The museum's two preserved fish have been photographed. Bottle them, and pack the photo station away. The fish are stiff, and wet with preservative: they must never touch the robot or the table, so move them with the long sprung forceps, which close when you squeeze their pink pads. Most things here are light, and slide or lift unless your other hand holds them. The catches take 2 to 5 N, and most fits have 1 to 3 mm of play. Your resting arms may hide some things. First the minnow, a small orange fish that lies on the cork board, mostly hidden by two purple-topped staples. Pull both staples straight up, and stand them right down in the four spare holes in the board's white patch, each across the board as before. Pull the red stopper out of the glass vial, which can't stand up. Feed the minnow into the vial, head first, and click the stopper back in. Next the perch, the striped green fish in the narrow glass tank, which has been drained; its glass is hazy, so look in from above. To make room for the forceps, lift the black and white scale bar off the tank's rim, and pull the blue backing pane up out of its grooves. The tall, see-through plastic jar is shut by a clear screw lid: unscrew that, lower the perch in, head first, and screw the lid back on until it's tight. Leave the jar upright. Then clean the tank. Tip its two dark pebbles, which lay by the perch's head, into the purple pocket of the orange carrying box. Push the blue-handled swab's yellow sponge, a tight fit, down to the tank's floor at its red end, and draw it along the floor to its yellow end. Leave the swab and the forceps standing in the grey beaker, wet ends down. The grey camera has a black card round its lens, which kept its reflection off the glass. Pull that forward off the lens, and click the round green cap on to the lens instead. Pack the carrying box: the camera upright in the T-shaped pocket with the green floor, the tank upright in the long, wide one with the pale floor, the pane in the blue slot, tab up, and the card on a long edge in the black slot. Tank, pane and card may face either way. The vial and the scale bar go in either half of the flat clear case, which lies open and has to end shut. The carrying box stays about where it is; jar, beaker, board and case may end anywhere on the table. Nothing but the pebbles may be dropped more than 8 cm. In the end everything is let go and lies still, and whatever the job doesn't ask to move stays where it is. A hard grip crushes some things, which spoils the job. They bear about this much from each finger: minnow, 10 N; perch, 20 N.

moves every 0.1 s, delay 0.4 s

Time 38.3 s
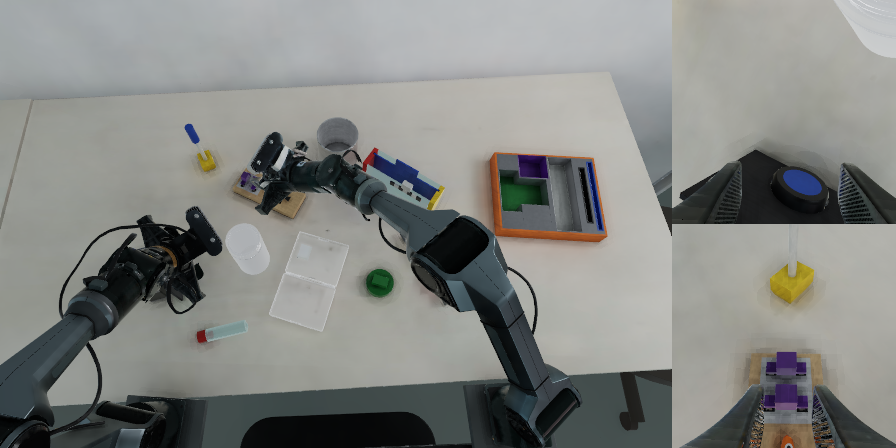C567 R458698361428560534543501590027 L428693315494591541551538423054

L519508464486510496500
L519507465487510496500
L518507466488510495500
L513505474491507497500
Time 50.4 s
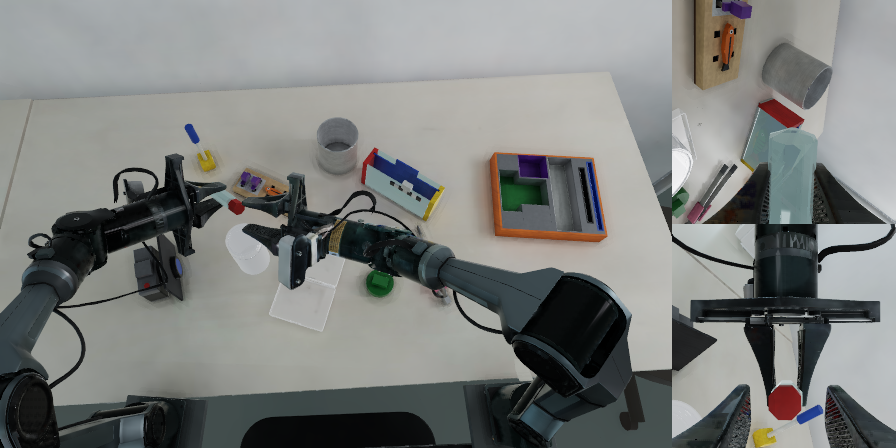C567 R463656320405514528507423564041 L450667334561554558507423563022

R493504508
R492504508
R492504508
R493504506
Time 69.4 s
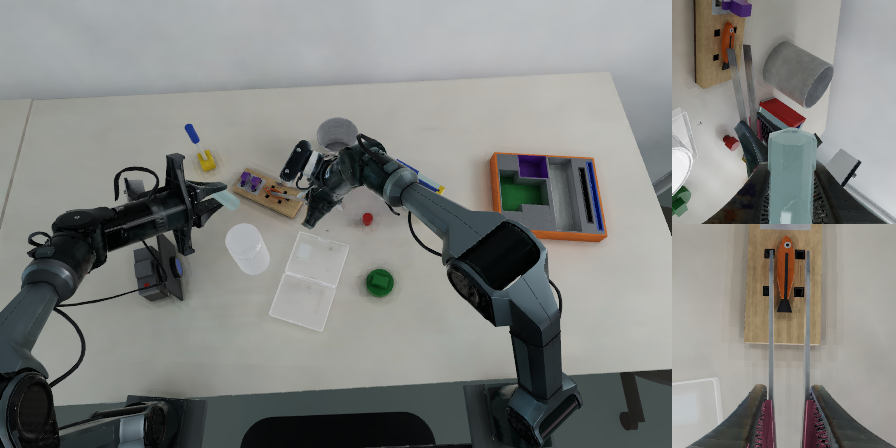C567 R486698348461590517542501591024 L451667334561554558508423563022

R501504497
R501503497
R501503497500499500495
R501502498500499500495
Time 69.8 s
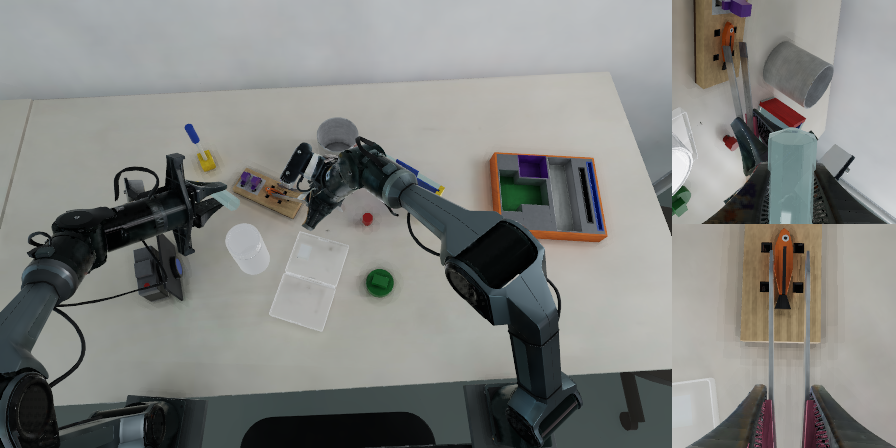C567 R486700348461591518542500591024 L451667334561554558508423563022

R500501499500500500493
R500499500500500500495
hold
hold
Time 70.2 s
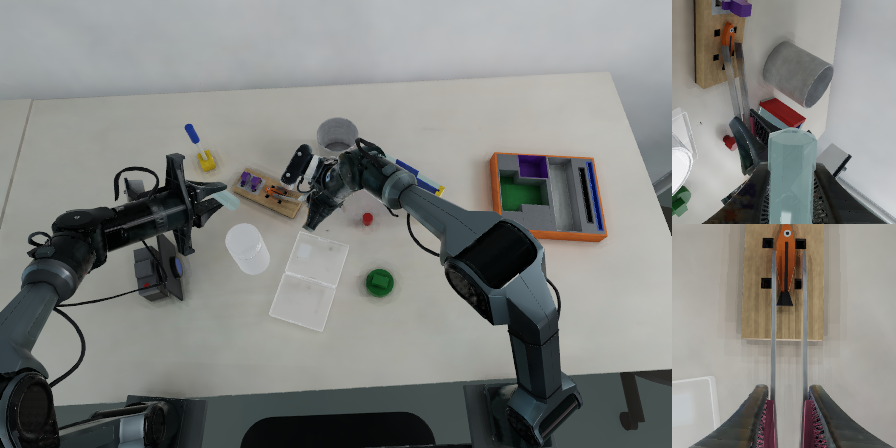C567 R486701347462591517542501591022 L451667334561554558508423563022

R500499500500500500506
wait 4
R500492500
R501485500
R503476499502498498500
R505469500504497497500
R512467500508493493500
R517468500512489490500
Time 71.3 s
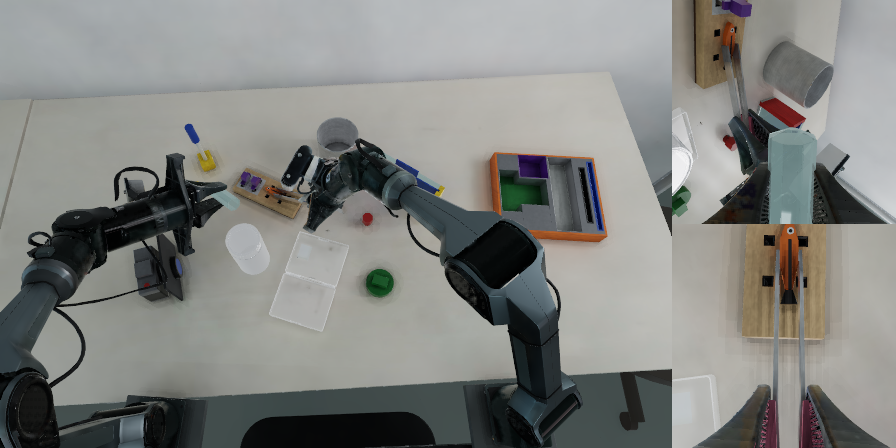C567 R487701347462591517542501591020 L451667334561554558508423563022

R521471500514487487500
R524475500515486485500
R525479499514486484500
R525480499514486484500
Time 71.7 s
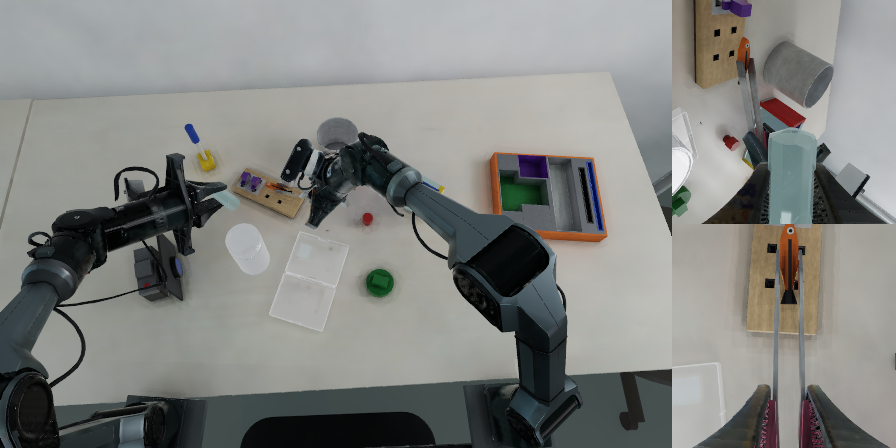C567 R488693347464591520538495592020 L451667334561554558508423563022

R524479500514487484500
R524478501515487484500
R524477502515487484500
R523476503515487484500
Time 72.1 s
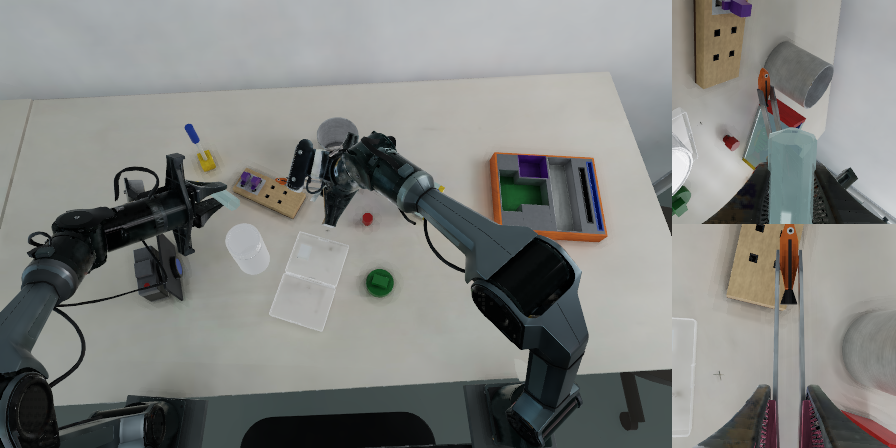C567 R495684347473592530522475594020 L451667334561554558508423563022

R522475503515487484500
R521474503515487483500
R521473503515487483500
R520473503515487483500
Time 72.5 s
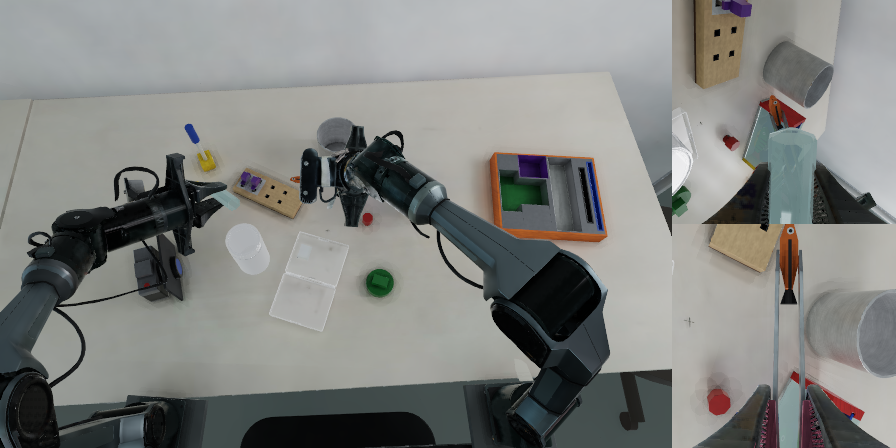C567 R502678348483589542503458591020 L451667334561554558508423563022

R520473503515488483500 L508502506495499498490
R519472503515488483500 L515503512491499496490
R517472503515488484500 L525506519485498495490
R516472503515488484500 L530508523481498495490
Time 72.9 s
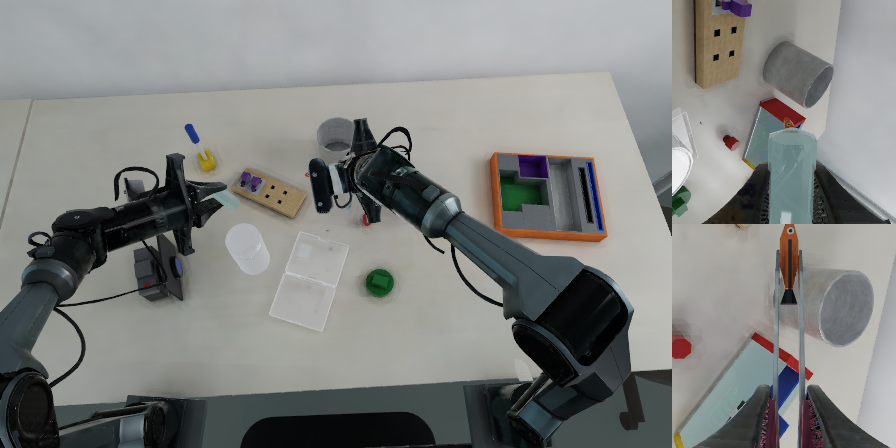C567 R508670349490584554482445582020 L451667334561554558508423563022

R510479502511492488500 L523507517485497496490
R508479502510492489500 L524509516485496497490
R508478501511492488500 L528510518484496497490
R509481501510493489500 L526509517486496498490
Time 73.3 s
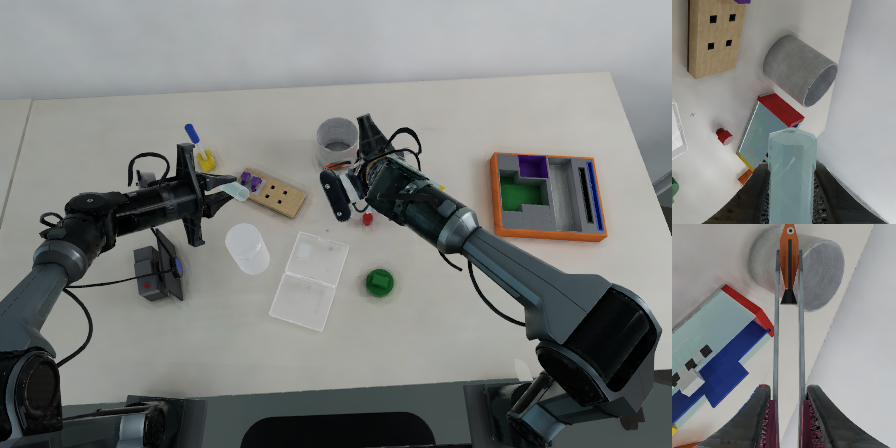C567 R514661349496575566461438569020 L456667339564557552504430571022

R508480501510493488500 L529511516486495498490
R507479500511492488500 L532512516485494499490
R506480500510492489500 L531512516486494499490
R503483500510493489500 L533513515486493499490
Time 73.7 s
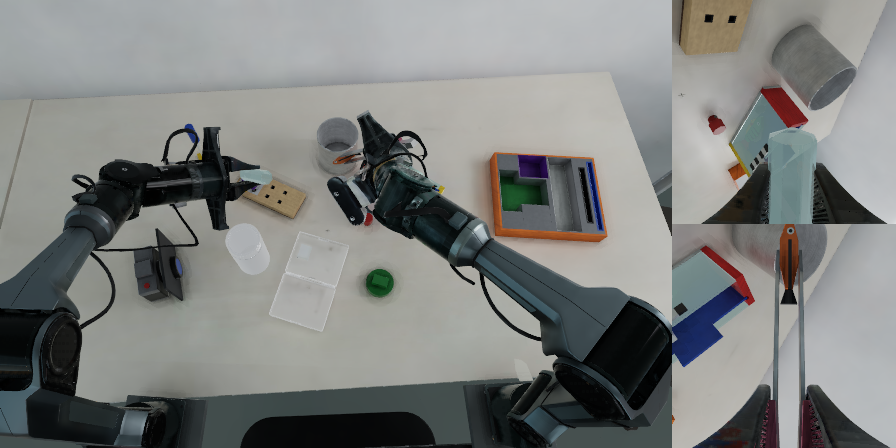C567 R517655350498568574448436557020 L464670346565562544498444583022

R499487501509493490500 L533514514487493500490
R497489500509493490500 L533514513488492500490
R498492500507495493500 L524510509491494500490
R499493501505497496500 L519508507493494500490
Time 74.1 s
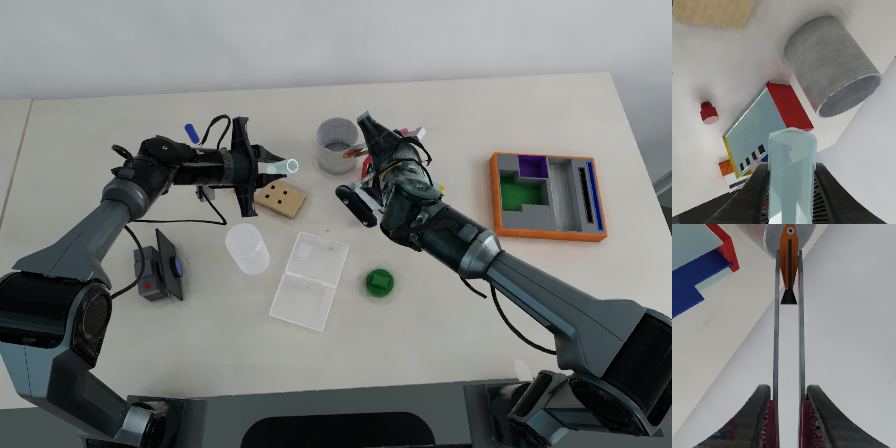C567 R519650350499560580437438546020 L475674351566567536493458591022

R500495501503499499500 L517507507495495500490
R500496501 L517506506495495500490
R500496500 L515505505496496501490
R500497500 L512504504497497501490
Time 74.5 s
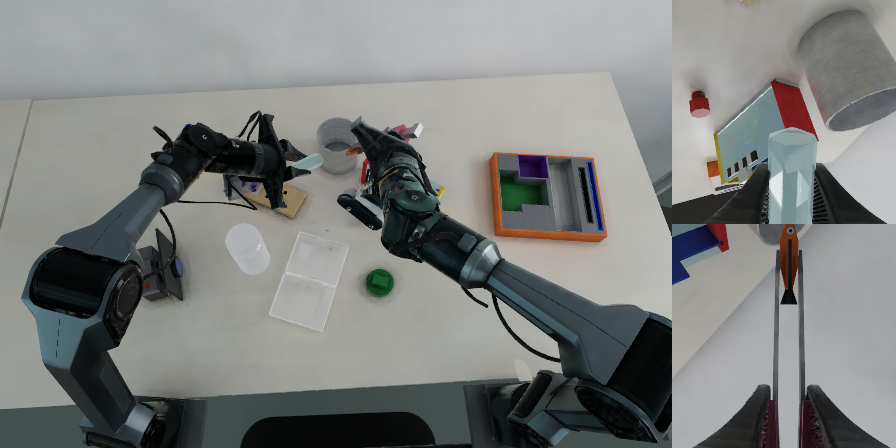C567 R518648349499554584428441537020 L485678355564571530487471595022

R500497500 L510503504498497501490
L509503503498497500490
L509503503498497500490
L509502503
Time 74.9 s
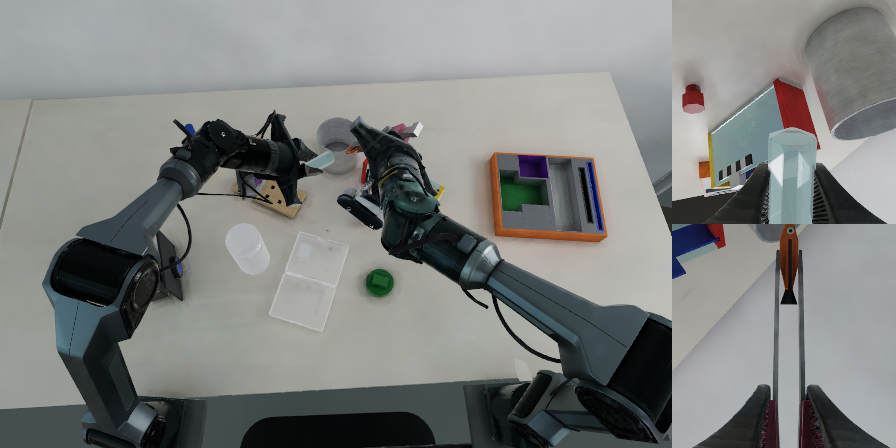C567 R518647350499553585428441536020 L490681356563572528483477596022

L508501504
L505500503
L503499503
L501499502
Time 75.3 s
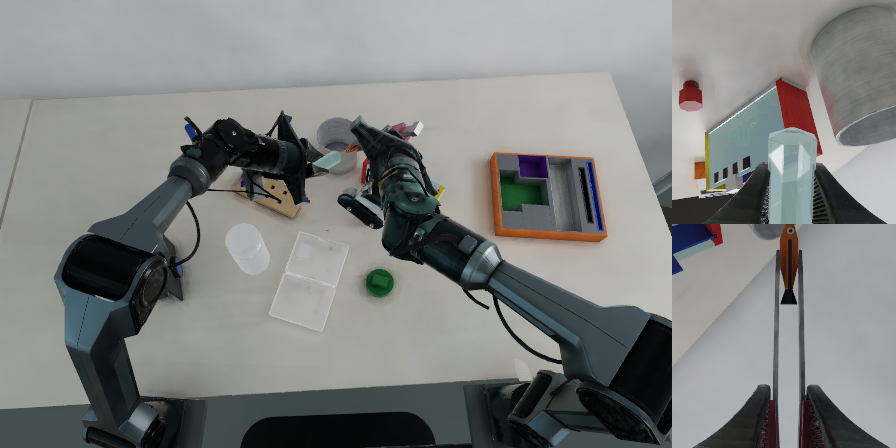C567 R518647350499552585428440535020 L492682357562573527481481596022

L501499502
L501499502
L501499502
L501499502
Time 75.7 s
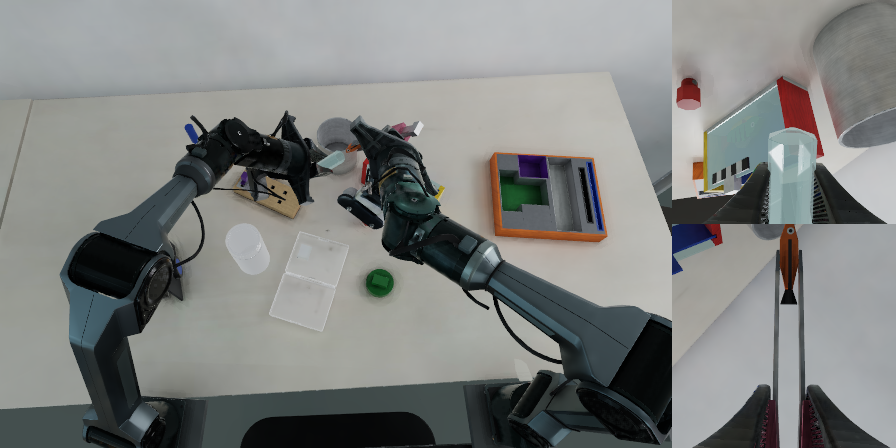C567 R518647350499552586428440535020 L494683357562574527480481596022

hold
hold
hold
hold
R498505500498501502500
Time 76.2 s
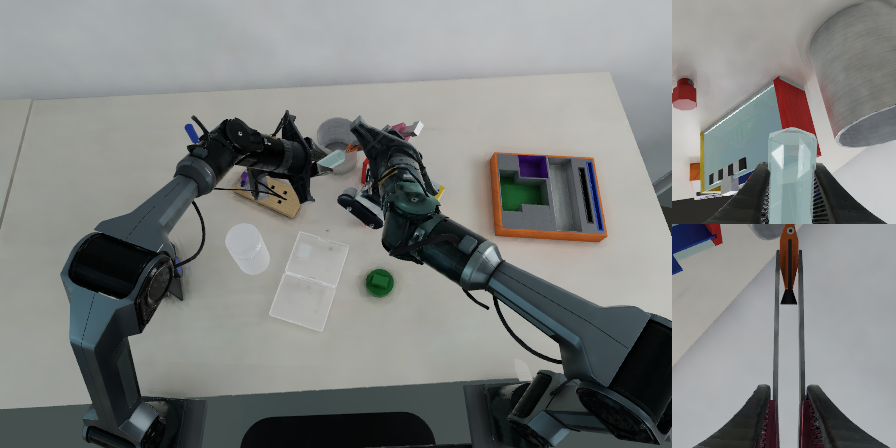C567 R518647350499552586428440535020 L494683358562574528480480596022

R497509499496503503500
R493512500496503503500
R491514501497502502500
R492513502
R494511502
R495510502
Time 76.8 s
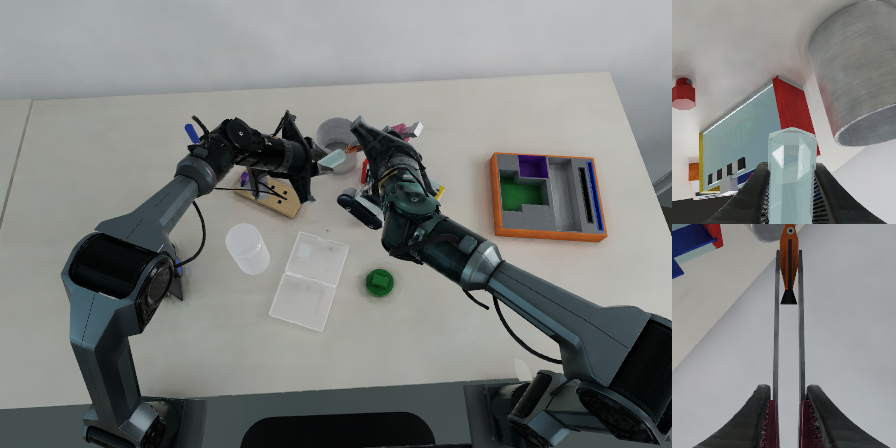C567 R518647349498553585429440536020 L494683358562574528480480596022

R495510502
R496509502
R495509502
R495510502
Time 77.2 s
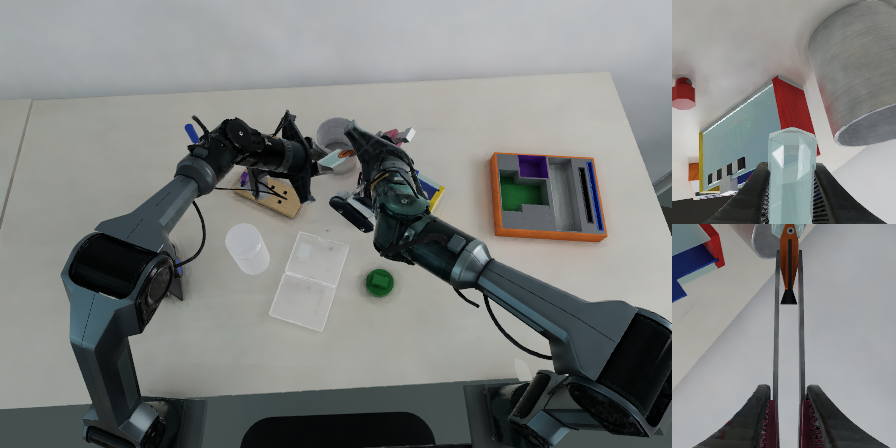C567 R515650349498554584431439538020 L494683358562573528480480596022

R496509502
R497506501
R498505501
R499504501
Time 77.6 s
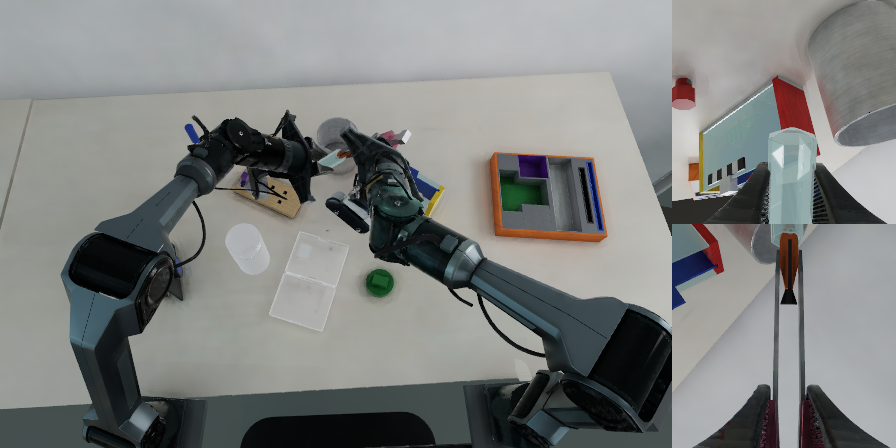C567 R514652349498554584431439538020 L494683358562574528480480596022

R499504501
R499504501
R499503501
hold
hold
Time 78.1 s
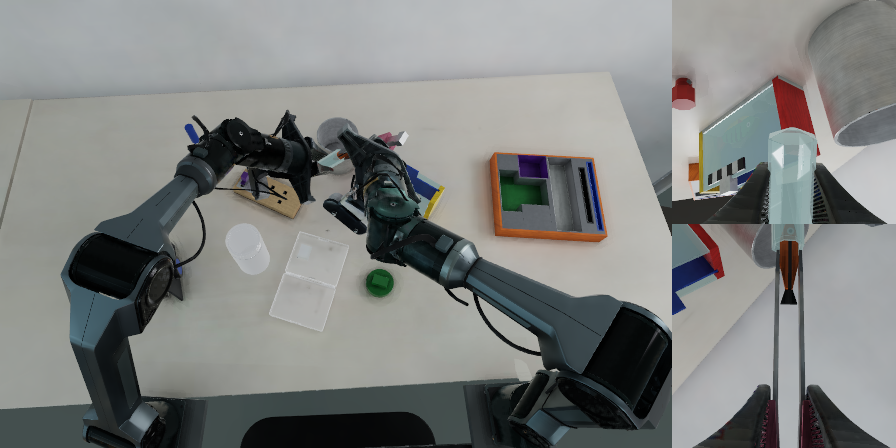C567 R513653349498554584431439538020 L494683358562574528480480596022

hold
hold
hold
hold
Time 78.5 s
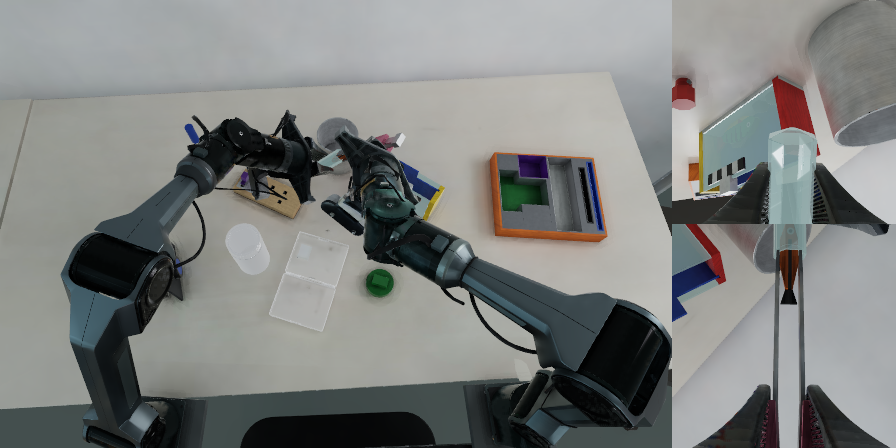C567 R513654349498555584430439538020 L494683358562574528480480596022

hold
hold
hold
R501500500500500500514
R501500500500500500505
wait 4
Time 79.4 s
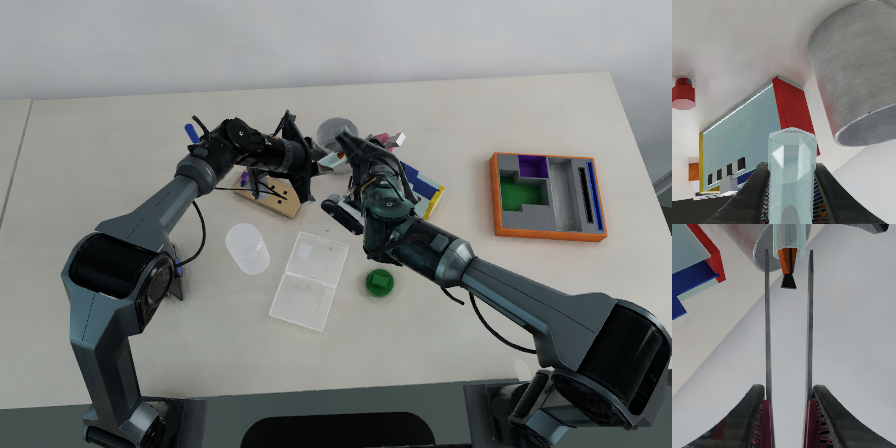C567 R513654349499555584430440539028 L494683358562574528480480596022

hold
hold
hold
hold
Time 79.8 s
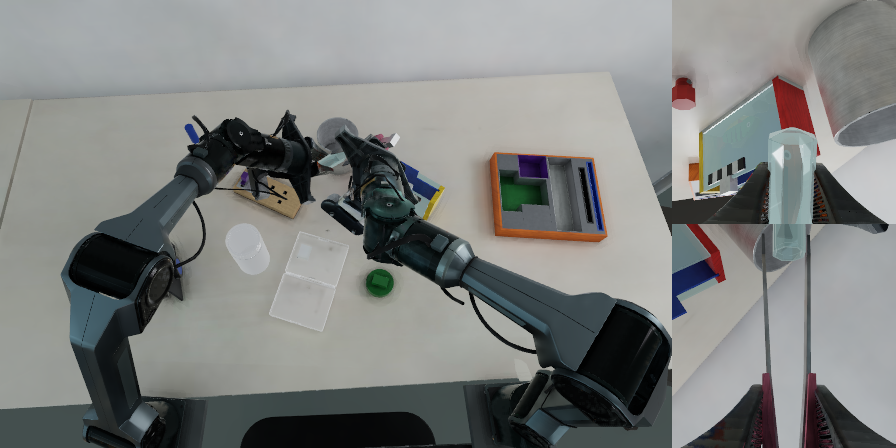C567 R513654349499555584430440538027 L494683358562574528480480596022

hold
R503494495
R507487490
R511481487
R513479486
R518486498496507503500
R522494511493513506500
R525500521491518509500 L502502498497500496490
R525505526490519510500 L504504496495501493490
R523511526488518512500 L509509493493502488490
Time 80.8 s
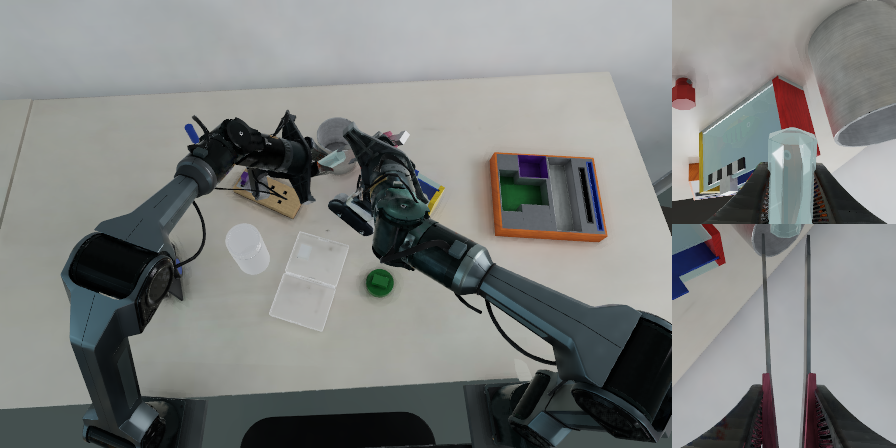C567 R516648347499554584431439539027 L494683358562574528480480596022

R521514525488517513500 L512513491491504484490
R518516524488516515500 L513515488490505482490
R516518524488515516500 L514514487491505481490
R514519524487513517500 L514512487492505481490
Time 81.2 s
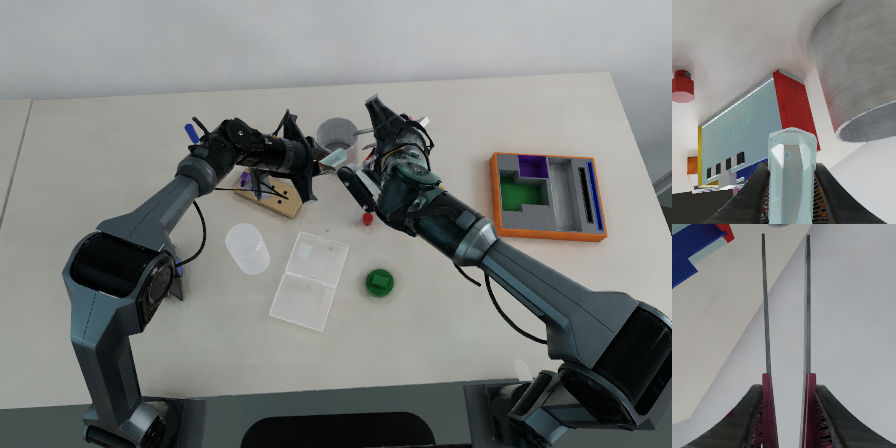C567 R524647354509562578446438556027 L495683358565571528479482596022

R512520524487512518500 L514510488493505480490
R510522523488511519500 L509507491495504486490
R508523523489510520500 L504503493497503492490
R505523523489509521500 L501500495498502496490
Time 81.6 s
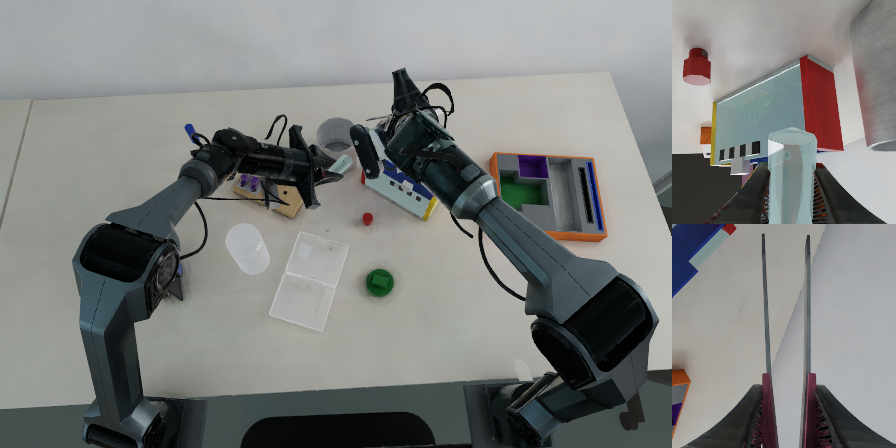C567 R530651363513573567468439573027 L499687356578560520480493598022

R503523524490508522500 L500499496498501497490
R501522524491506523500 L499500496498501497490
R501522524492506523500 L499500496498501498490
R499522525493505524500 L499501497
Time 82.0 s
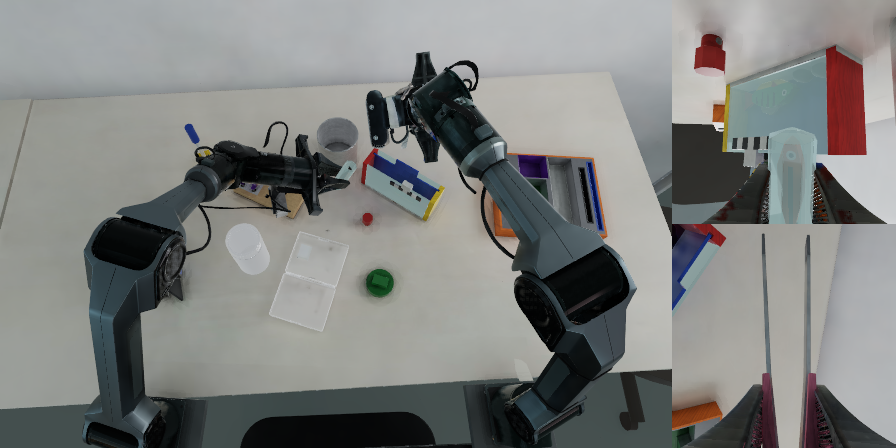C567 R534658371506584555491446584027 L502689354585550516482499598022

R498522524493504525500 L500501498
R497523524494504525500
R496523524496504525500
R496523523497504525500
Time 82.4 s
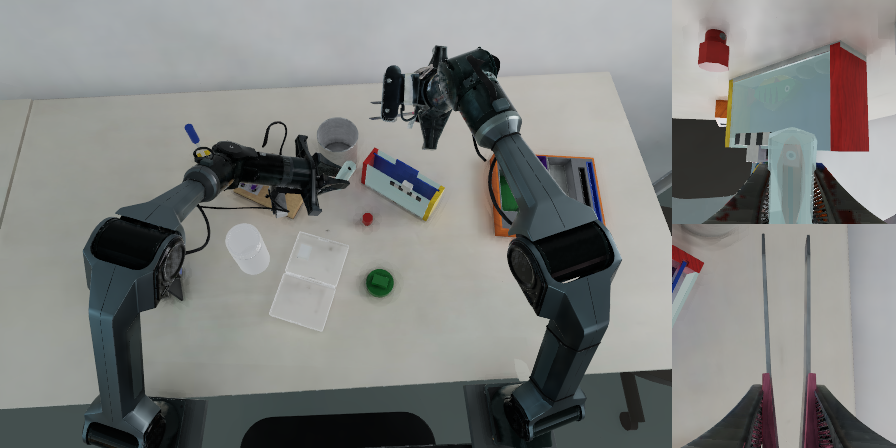C567 R536666379490589545511456589027 L502689354586549515483500599022

R496523524498505526500
R496526524499506526500
R497529523499507525500
R497533519499508523500
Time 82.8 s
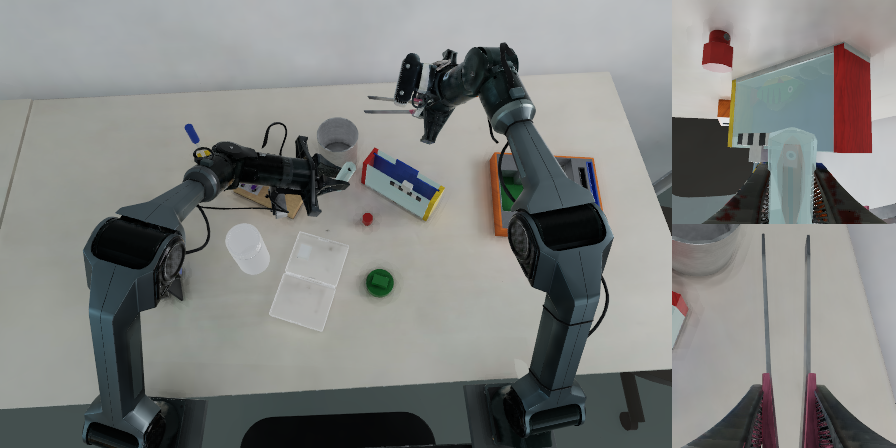C567 R537676386470588538526470592027 L502689354586549514484501599022

R497538513497508520500
R497535509497508516500
R497534505497507512500
R497530502498506509500
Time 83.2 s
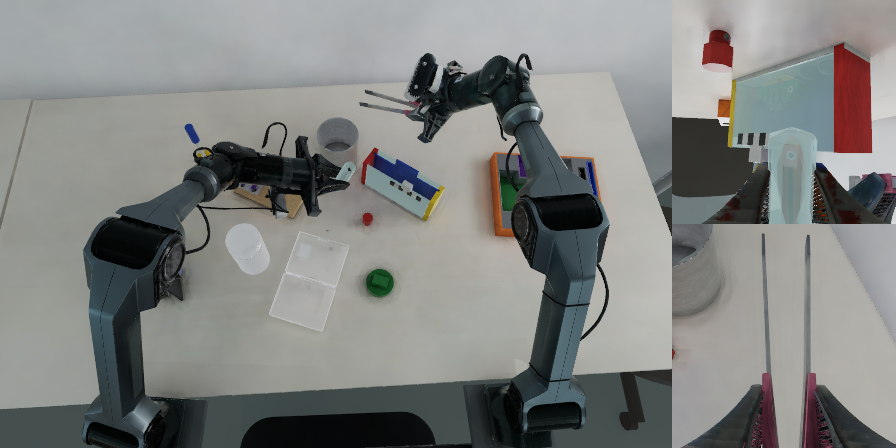C567 R536686392450579536539483590027 L502689354586549514484501599022

R498527500498505507500
R499523500498505506500
R500514501499504504500
R501512503500503503500
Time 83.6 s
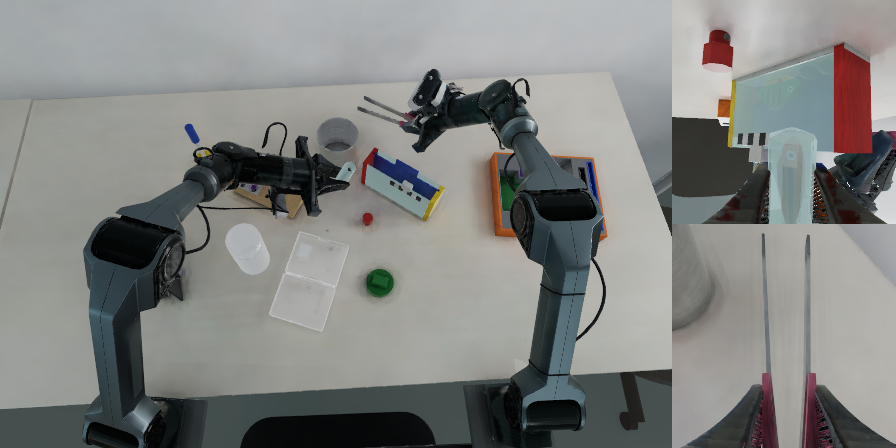C567 R535699393441572536548495588027 L502689354586549514484501599022

R501510504
R502511503
R502511503
R502510502
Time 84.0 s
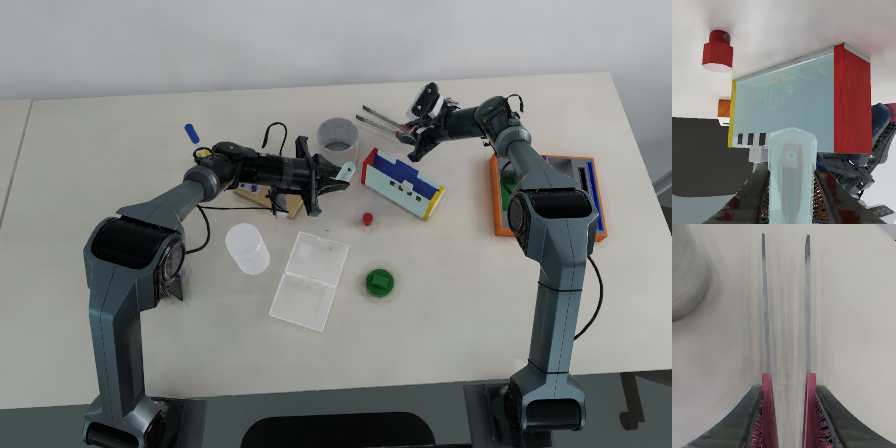C567 R534706392439571536551500586027 L502689354586549514484501599022

R501507502
R501507502
R501507503
R501506503
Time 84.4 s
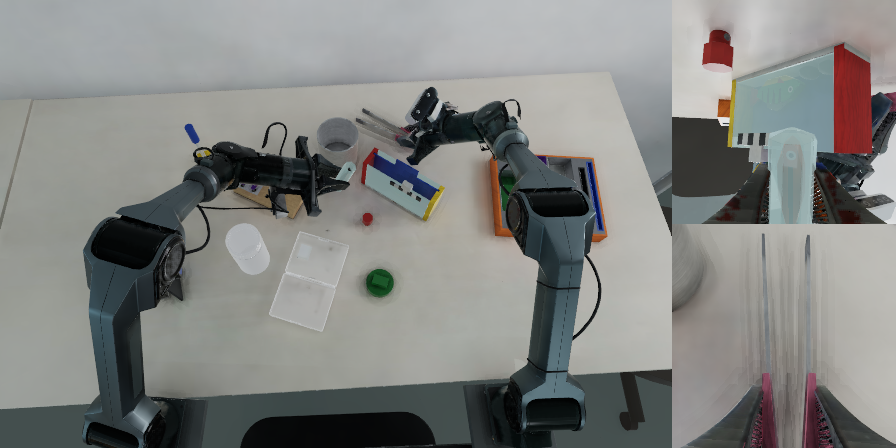C567 R534709392439570536551501586027 L502689353586549514483501599022

R501504502
R501502502
R501501503501501501515
R501500502501501501515
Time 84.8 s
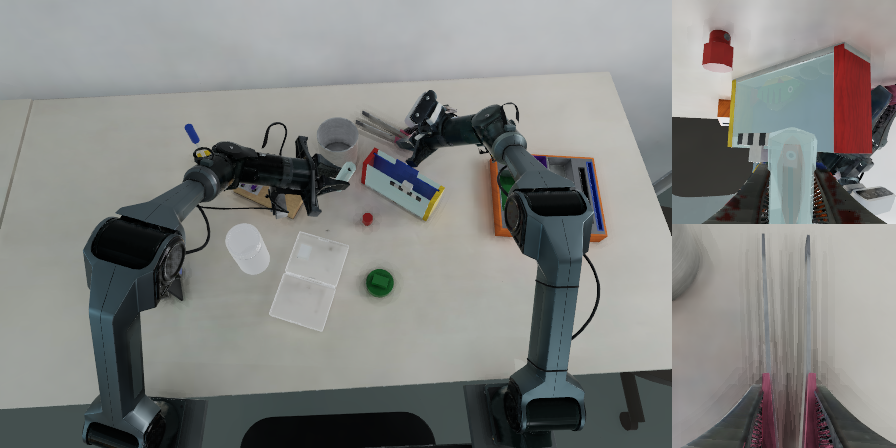C567 R534712392439570536551501586027 L502689354586549514483501599022

R501500502501501501508
R502501502
R502501501
hold
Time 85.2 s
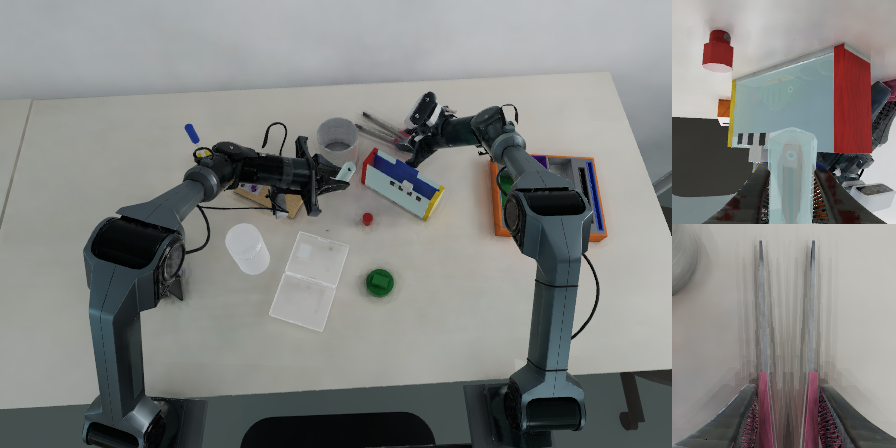C567 R534712392439570536551500586037 L502689354586549514483501599022

hold
hold
hold
hold
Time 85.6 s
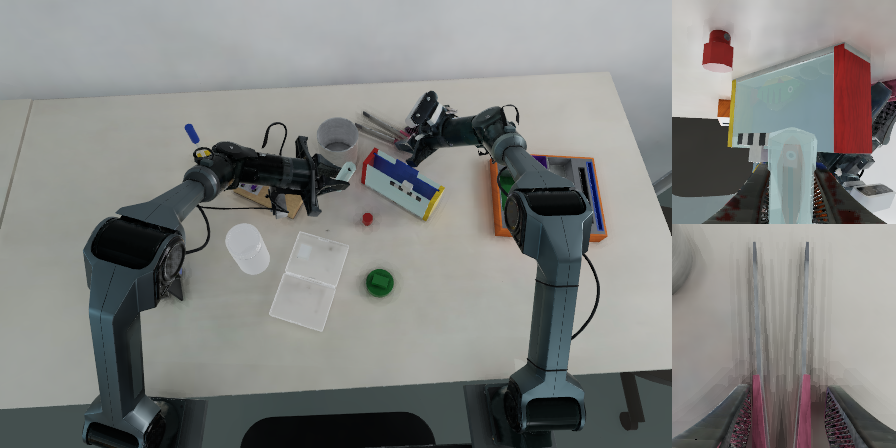C567 R535712393439569538552500585041 L502689354586549514483501599022

hold
R503491497 L492498500
R507482493 L485496501
R512469489 L477493501
R514457488500500500500 L473489501
R513459489 L476488500
R507459486498500499500 L485491499
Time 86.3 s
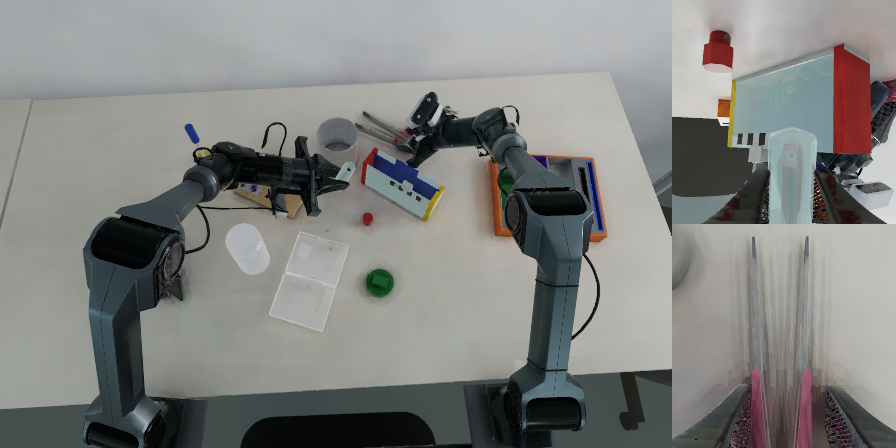C567 R535713392439570537553500585041 L501689354586549514483501599022

R501459482496500499500 L493494497
R498457479495500499500 L498496497
R498467484496500499500 L500497497
R492470481494503498500 L500497497
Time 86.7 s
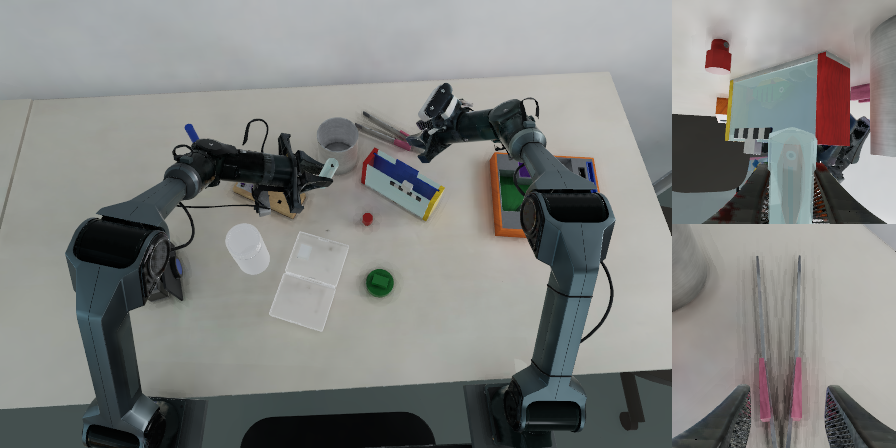C567 R540702390439570538554500584041 L493687355586548515482502598022

R487470476491505496500 L500496497
R483469473489507496500 L500497498
R479470471488511495500 L500498499
R477475469487515494500
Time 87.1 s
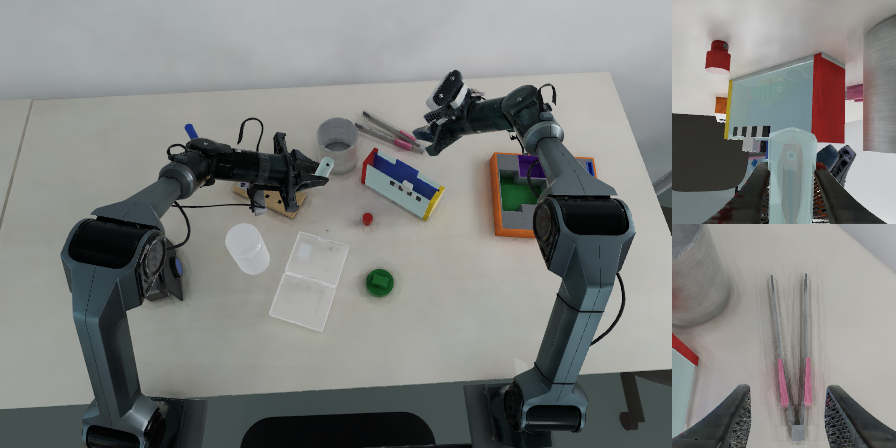C567 R541690385441572537555503583041 L492687355586548515482502598022

R476483470487518494500
R476488471488520494500
R477494473490521495500
R478497475493523495500
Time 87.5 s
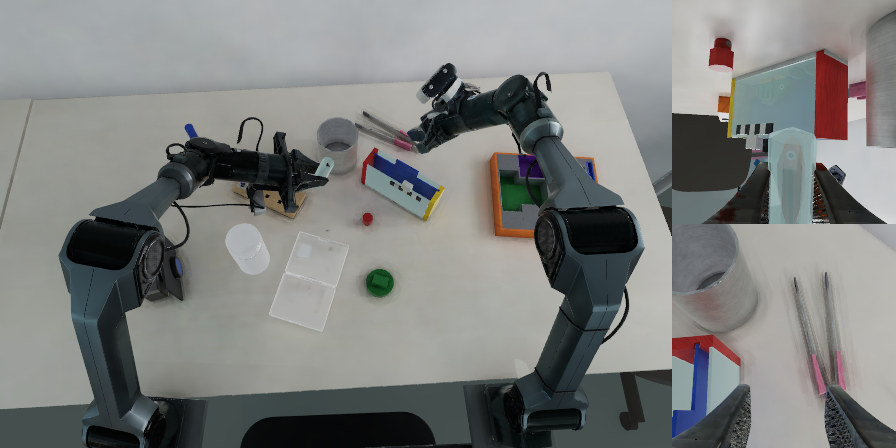C567 R536682378448579533563509577041 L492686354586548515483502598022

R478501477496524495500
R477503478497525495500
R476506477499525496500
R476509476501525497500
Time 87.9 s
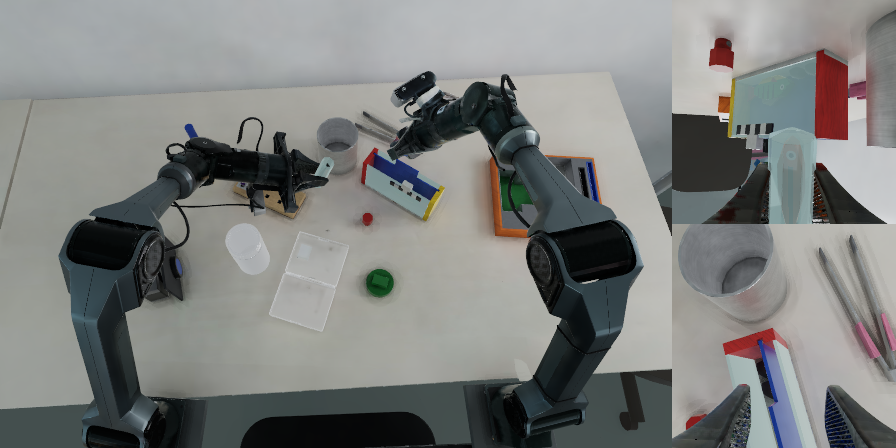C567 R528680367461587530579515560041 L492686354586548515483501598022

R478512475504523498500
R479514475505522498500
R485509482505516499500
R489510483506514499500
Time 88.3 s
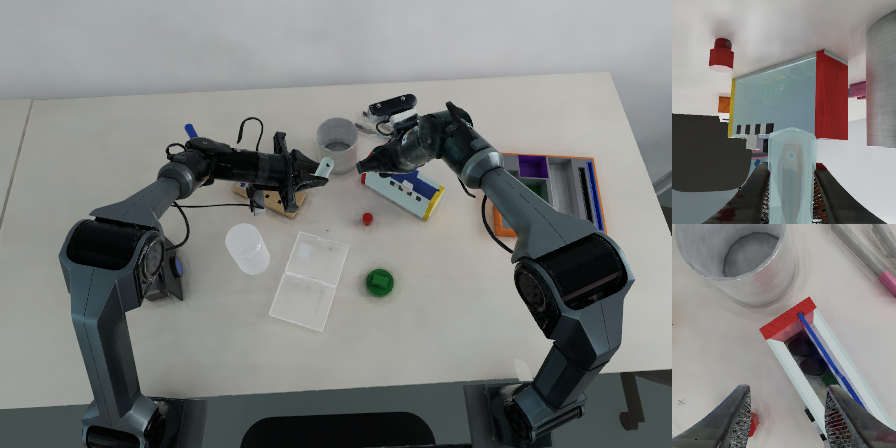C567 R520684357476591533593512536041 L492686354586548515483501598022

R491510483507511499500
R492511484507511499500
R493505490506507499500
R496504494506505499500
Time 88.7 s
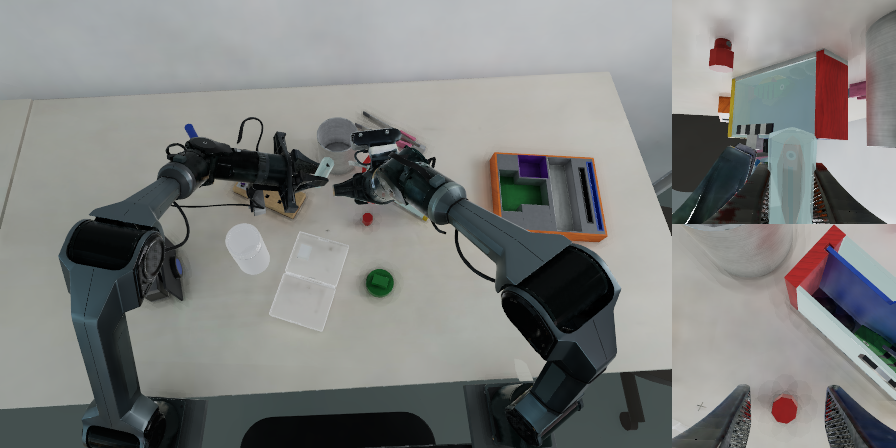C567 R515690348488592538599507514041 L492686354586548515483501598022

R499505496505503498500
R501507496505502498500
R500506497504502498500
R500506497504501498500
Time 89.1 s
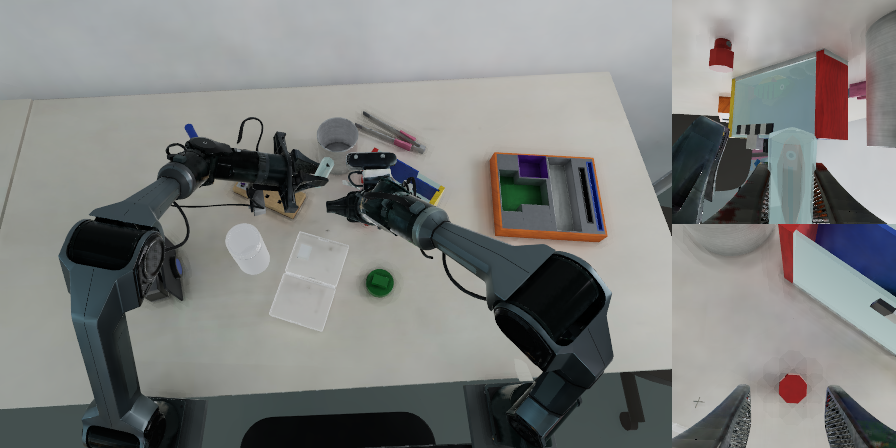C567 R514695342495590544600504503041 L492686354586548515483501598022

R499506498503501499500
R499507498503501499500
R499507497503501498500
R499506498502500498500
